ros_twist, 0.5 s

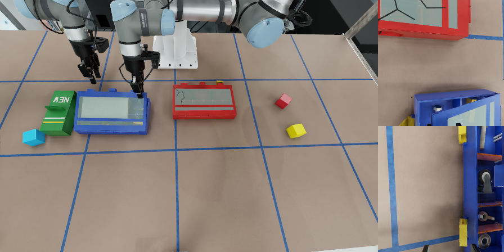R 263 -376 94, 34 -2 -94, 94 -4 34, 55. L 365 -155 112, 34 -2 -94, 94 -4 34, 34. Camera 803 7 704, -41 7 -91, 5 100 5

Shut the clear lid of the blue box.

right_twist: {linear: {x: 0.000, y: 0.000, z: 0.000}, angular: {x: 0.00, y: 0.00, z: 0.00}}
right_gripper: {position: 0.055}
left_twist: {linear: {x: -0.002, y: 0.000, z: -0.043}, angular: {x: 0.01, y: 0.00, z: 0.00}}
left_gripper: {position: 0.039}
